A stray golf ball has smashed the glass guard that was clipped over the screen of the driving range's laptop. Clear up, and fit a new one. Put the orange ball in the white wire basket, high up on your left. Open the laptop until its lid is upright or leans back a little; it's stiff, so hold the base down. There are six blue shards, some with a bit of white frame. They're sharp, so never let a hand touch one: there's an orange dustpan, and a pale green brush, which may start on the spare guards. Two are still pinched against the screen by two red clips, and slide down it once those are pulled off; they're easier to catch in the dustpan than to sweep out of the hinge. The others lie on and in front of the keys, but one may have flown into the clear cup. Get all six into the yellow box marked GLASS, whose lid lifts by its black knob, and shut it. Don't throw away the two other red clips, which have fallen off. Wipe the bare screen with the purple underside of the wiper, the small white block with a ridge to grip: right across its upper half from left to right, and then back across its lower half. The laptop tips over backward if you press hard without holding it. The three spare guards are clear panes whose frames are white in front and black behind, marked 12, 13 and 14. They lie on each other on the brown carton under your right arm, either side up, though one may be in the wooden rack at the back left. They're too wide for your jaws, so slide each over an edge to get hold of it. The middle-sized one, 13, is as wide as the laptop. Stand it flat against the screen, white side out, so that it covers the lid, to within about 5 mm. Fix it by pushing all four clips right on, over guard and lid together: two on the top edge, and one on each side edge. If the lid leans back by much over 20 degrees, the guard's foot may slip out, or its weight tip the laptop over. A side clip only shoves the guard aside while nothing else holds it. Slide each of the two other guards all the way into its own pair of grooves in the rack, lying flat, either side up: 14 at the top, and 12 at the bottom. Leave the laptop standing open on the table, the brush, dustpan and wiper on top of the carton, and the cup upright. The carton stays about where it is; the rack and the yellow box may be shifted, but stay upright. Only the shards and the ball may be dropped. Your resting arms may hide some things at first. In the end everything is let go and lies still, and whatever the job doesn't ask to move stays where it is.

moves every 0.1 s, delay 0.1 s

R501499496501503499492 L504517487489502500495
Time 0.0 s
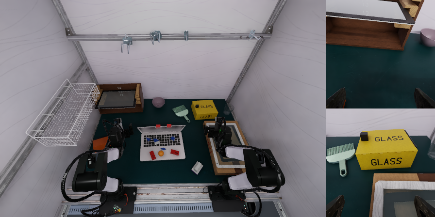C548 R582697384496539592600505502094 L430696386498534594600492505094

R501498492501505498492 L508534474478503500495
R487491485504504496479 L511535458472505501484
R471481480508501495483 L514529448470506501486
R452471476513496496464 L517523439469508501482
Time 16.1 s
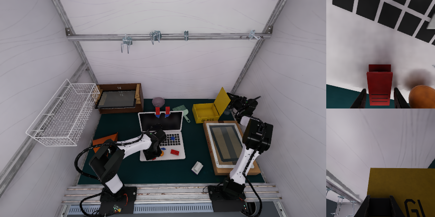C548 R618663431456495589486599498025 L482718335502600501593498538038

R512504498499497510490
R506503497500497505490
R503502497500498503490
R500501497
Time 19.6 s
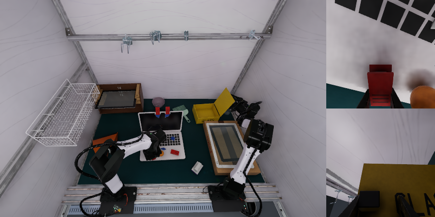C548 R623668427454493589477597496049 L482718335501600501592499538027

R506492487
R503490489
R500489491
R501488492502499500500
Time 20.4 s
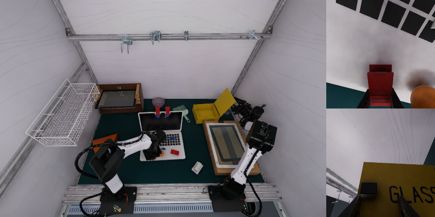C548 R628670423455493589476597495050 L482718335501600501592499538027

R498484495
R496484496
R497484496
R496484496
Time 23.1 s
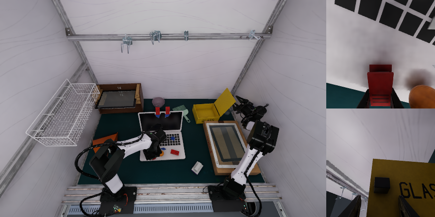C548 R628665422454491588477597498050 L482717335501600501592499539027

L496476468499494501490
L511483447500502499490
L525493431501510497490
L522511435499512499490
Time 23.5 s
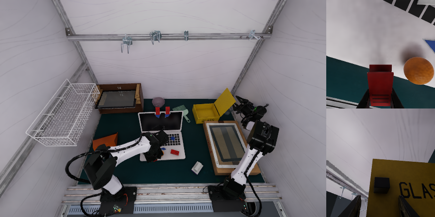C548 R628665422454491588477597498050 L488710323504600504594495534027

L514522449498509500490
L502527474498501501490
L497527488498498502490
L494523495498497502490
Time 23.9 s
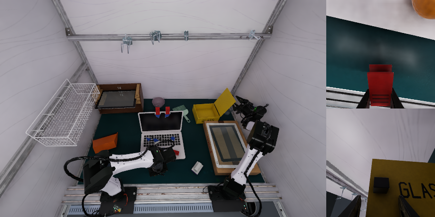C548 R628665422454491589477597498050 L491716311503600502597496525027

L493520497498498503490
L494513497
L495509497
L494506496
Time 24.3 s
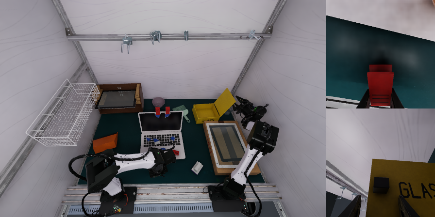C548 R628665422454491589477597498050 L491719311502600502597497525027

L493506496
L493506496
L493506496
L494505496
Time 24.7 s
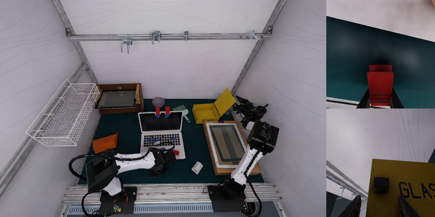C548 R628665422454491589477597498050 L490720311502600501597498526027

L496503497
L498502498
hold
hold
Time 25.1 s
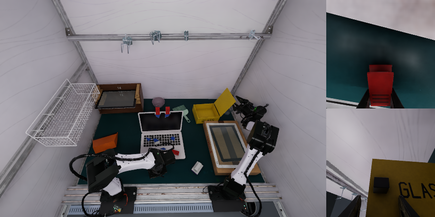C548 R628665422454491589477597498050 L489721310501600501596499527027

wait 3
R505509496497506500500 L500500499500501500522
R509517492494511499500 L500500500500501500522
R512523472489519498505 L498497499500500501519
R514516456487525496505 L497493498499500501500
R506508437483527490511 L494487498498501503500
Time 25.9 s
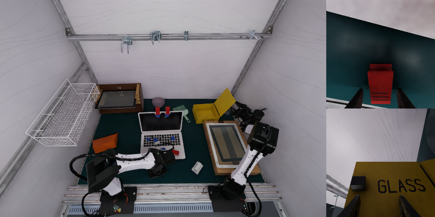C548 R628677414465504594473595486054 L489721310500600500596500527047

R500505429480527485508 L491480497497502504500
R490507430477522480511 L500467503501507500500
R485513435474518478507 L509456510505512495500
R482515447471512477510 L513458526508521493507
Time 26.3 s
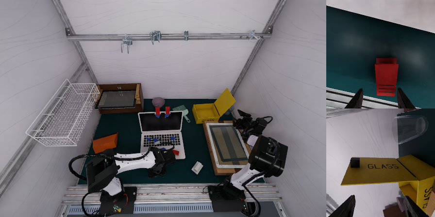C548 R624675391490525596484595474068 L489715310499600499597501523047

R480516453469508478506 L512466540510528493507
R480518457467503477508 L507476550511533497510
R479519457465500477505 L504480551512537499507
R480515462465495476508 L506482551512539501507
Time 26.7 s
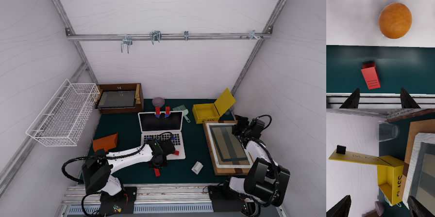C548 R614677379501551586504586449079 L492707323507600506600493499059

R481511464466492476506 L506483550513539502500
R484510466467489476507 L506485544512535502500
R484511467468487477505 L505488538510530502500
R486510469469485477505 L505491527508523501500
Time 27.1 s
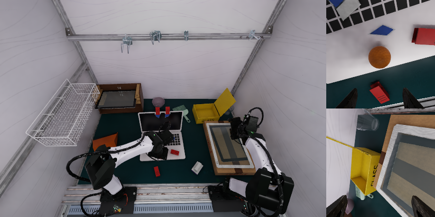C548 R606678372505573568529564429088 L492704335508599511595496468062

R487510471470484477500 L505493519506517501500
R488512473470482478500 L505493513505511500500
R489512474470481478500 L506493511505506499500
R490510476472479478500 L505492511505504498500
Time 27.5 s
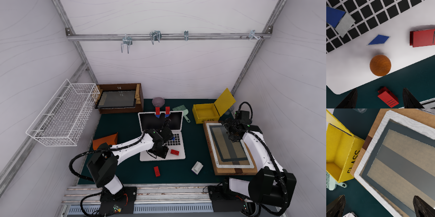C548 R599682367509588547554535424091 L492705337507599511590498457062

R491509478473478479500 L505492511505502498500
R491509479474477479500 L505492511504502498500
R492509481474477479500 L505492510504501498500
R492509483475476479500 L504494507503501498500
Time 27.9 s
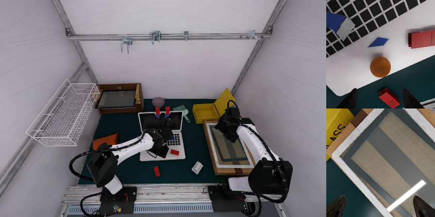C548 R593686362517595527576506435091 L493703339509599513589498455062

R493509485476475480500 L502498503
R495509487477475480500
R496509489477474479500
R495509491478474479500
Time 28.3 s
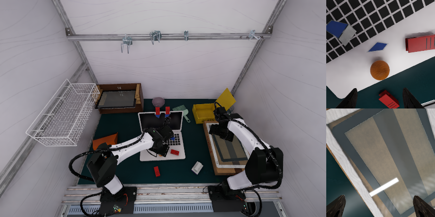C548 R588691359527596511589479460091 L493703340510598515589498454062

R495510493478474480500
R496510494481477482500
R497510495483480484500
R499507496488487488500
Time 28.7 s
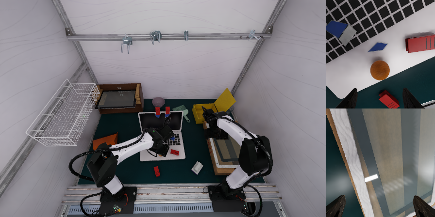C548 R584697358539592502591461489091 L493703340510598515589498454062

R501504497492492491500
R503499498495496494500
R504497498497498495500
R504496498497499496500
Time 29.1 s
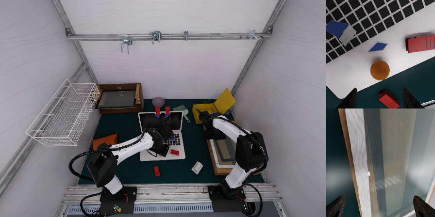C548 R584700357543590500590457497091 L493703340510598515589498454062

R504496498498500496500
R503496498498500496500
R504496498498500496500
R503497498498500496500
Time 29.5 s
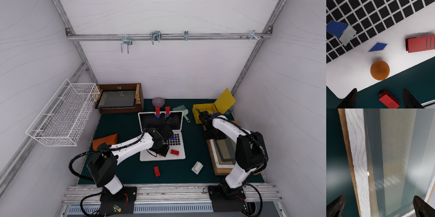C548 R584699357544590499590456498091 L493703340510598515589498454062

R502498498499500497500
R501499498
hold
hold
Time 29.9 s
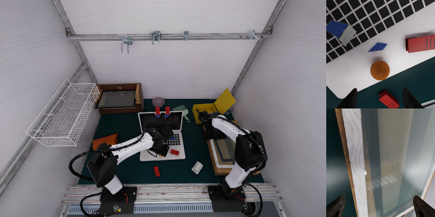C548 R585699357546589498589454500091 L493703340510598515589498454062

hold
hold
R498509504502500501500 L502508502501500499500
R497518508504500502500 L505516504501500498500
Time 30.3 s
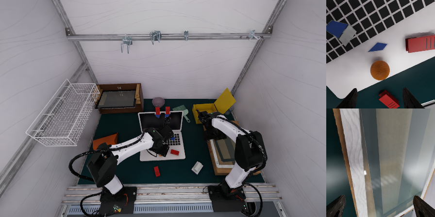C548 R585699357546589499589454499091 L494703340510598515589498454062

R498529506503500501500 L503527503
R499537501 L501535503499500500500
R499536498500500501500 L501534503498499501500
R498531498499500502500 L503530504
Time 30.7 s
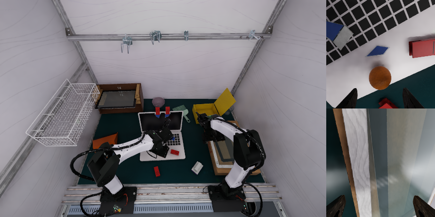C548 R585707356546589498589453499091 L493711341510598515589498455062

R496524500500500503500 L504521504
R494520499499500504500 L503515504
R492519496498500506500 L501511502499500501460
R490519494497501507500 L500510500498500502460
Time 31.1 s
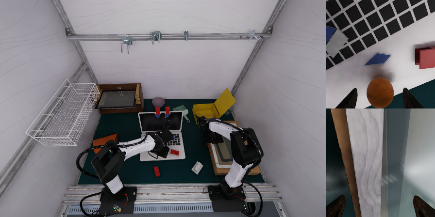C548 R584712357546589498589453499091 L494714343511598516590497456045

R488523492496501509500 L499509498498501502460
R487526491495502510500 L499509497498501502462
R481525494497502512500 L500509497498501502462
R476524499498503514500 L499509498498501502462
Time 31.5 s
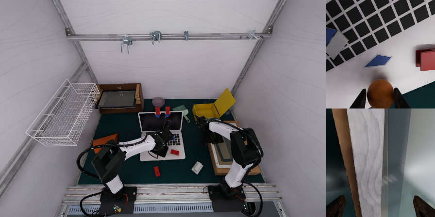C548 R584712357547588498588453499091 L494714343511598516590498456038

R473524497498503515500 L500508498
R470523496497504516500 L499508498
R463523496497504516500 L499508498
R457523495497503516500 L500508498
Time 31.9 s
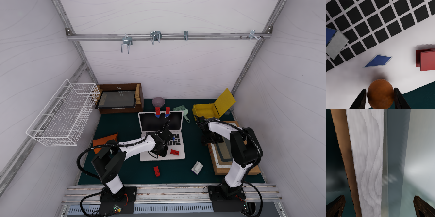C548 R584712357548588498588452498092 L494714343511598516590498456038

R453522495497501515500 L499508498
R453521496498500514500 L499508498
R465518496497502513500 L500508498
R478515494496504511500 L500508498
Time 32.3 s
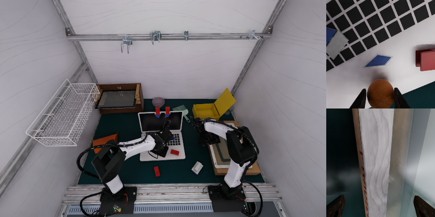C548 R579712356550586498586450500092 L494714343511598516590498456038

R486508495497504510500 L499508498
R489501495497503508500 L499508498
R489501496498503508500 L499508498
R491496497498502507500 L499508498
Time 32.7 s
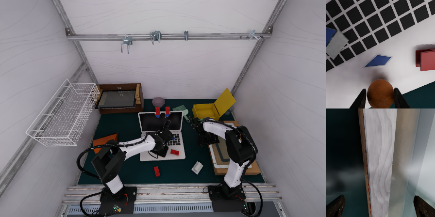C548 R578712356548588497588452499092 L494714343511598516590498456038

R495492497499501504500 L499508498
R497489498 L500508498
R499489498499500502500 L499508498
R499488499500499501500 L499508498
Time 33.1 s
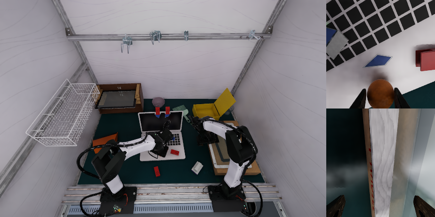C548 R577710356547588496588453499092 L494714343511598516590498456038

R499487500 L499508498
R499486501502499501500 L500508498
R499485501503498501500 L500508498
R499486501503498501500 L499508498
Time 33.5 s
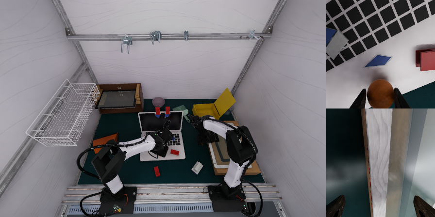C548 R577709356547588496588453499092 L494714343511598516590498456038

R500487501503498501500 L499508498
R500490501 L500508498
R500491501 L500508498
R500492501 L499508498
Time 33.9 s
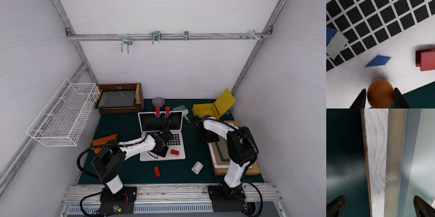C548 R577708357547588497588453499092 L494714343511598516590498456038

R500492501 L500508498
R500493501 L499508498
R500495500 L499508498
L500508498
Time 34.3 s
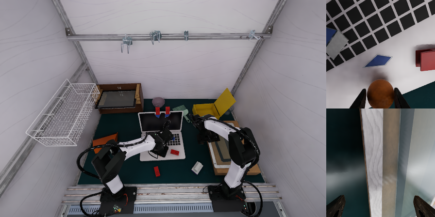C548 R577705357547589499588453498092 L494714343511598516590498456038

L500508498
L499508498
L499508498
R505505503501499501500 L494499494497501504490
R510509506502498501500 L489489491495501507490
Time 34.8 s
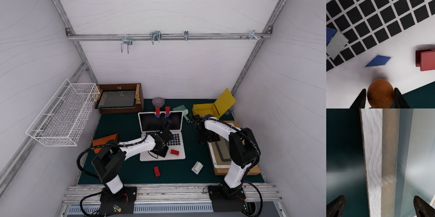C548 R577705357547588499589453500092 L494714343511598516590498456038

R514517503501498501500 L488470494498501506490
R515525498499500500500 L488452499502501503490
R509526496498500501500 L475437506509497499490
R501524497498501503500 L459426510514494497490
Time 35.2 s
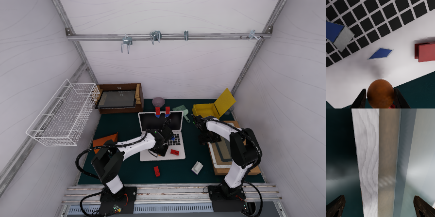C548 R580709356546589499589454501092 L492705343509598516590499456038

R496523497497501505500 L447422512517490496490
R493525495496502506500 L444423512518489497490
R491527492494502506500 L446425511518488498490
R489529490493502507500 L447427510518487499490
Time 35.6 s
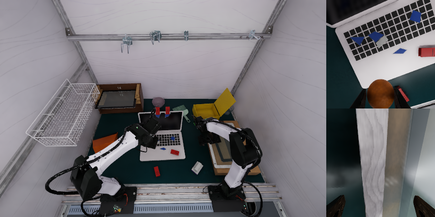C548 R579711357544590501590456501092 L476682347512593535595499468038

R485527494494502508500 L448426509518486499490
R481527498496503510500 L449426507518485499490
R478527496495504511500 L448426506518484499490
R474526496496504512500 L448427505517483500490
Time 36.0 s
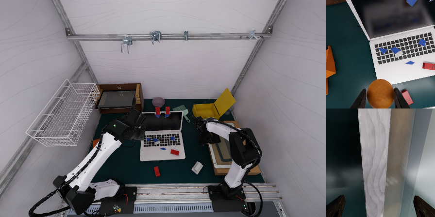C548 R579711357544590500590456501092 L461659352509584553599499485038

R470526495495503510500 L447428504517482501490
R466525494495502508500 L447430503516482501490
R473522492494502507500 L444432503516481503490
R484519491494504506500 L442435503515480504490
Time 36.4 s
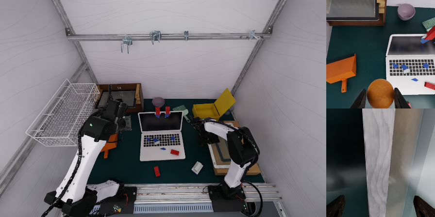C548 R577712356547588500588453503092 L445636355497573569600498506038

R492511492495505506500 L441438505514479506490
R495504494496505504500 L439441505513478507490
R498496495497504502500 L436444508512476508490
R502488496498503500500 L433448509511475508490
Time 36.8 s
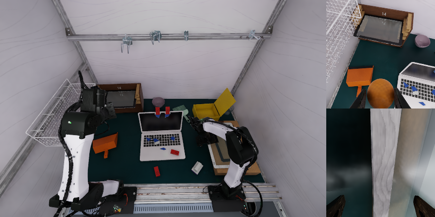C548 R575711356546589499589454502092 L425617358476561575595499531038

R504484499500503499500 L429455518512474507490
R504481502502503499500 L427462525514473506490
R504485502502503499500 L427488527508476503490
R504492500501503499500 L428506527505478500490
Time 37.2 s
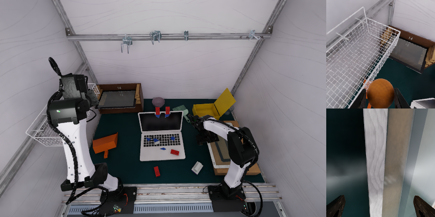C548 R575706357546589500589454502092 L402608366452554569582500557038

R504498498 L435520518502482499490
R504500498 L444525512501485498490
R503501499 L461517508502491499490
R503501499 L473505507504494500490
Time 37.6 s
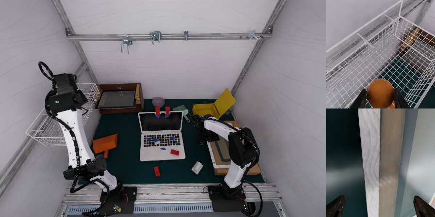C548 R576705357546589499589454502092 L382620368442561554570503572038

R502501499 L487495507506498502522
L494491506506500502522
L498491506505500502520
L499489503505500502500
